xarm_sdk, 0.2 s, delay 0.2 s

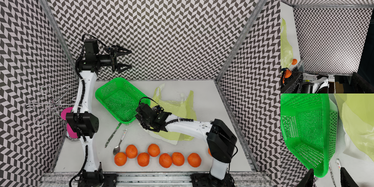R 314 78 131, 55 38 -75, -54 -53 -66, 44. L 462 128 448, 12 -99 -6, 2 -6 100, 84. Camera -120 67 903, 63 1 -78, 0 -100 -1
right.set_servo_cartesian([314.2, 78.2, 131.1, -138.7, -4.8, -49.9])
right.set_gripper_position(392)
left.set_servo_cartesian([462.0, 127.6, 447.8, 93.7, 1.0, 6.9])
left.set_gripper_position(755)

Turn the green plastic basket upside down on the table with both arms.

right.set_servo_cartesian([321.8, 76.3, 129.0, -137.9, -6.1, -51.0])
right.set_gripper_position(390)
left.set_servo_cartesian([460.8, 127.3, 450.8, 93.6, -0.2, 7.0])
left.set_gripper_position(759)
